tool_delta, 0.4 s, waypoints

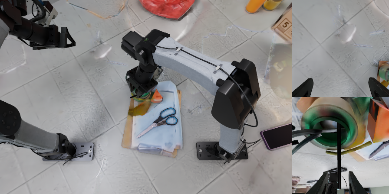R -40 595 218, -30 90 -31, 71 0 -70, 36. L -313 511 381, 25 91 33, 97 -23 -10, 91. Camera 705, 0 95 32, 100 0 0

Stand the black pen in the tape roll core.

R488498450502500499501 L500500500500500500501
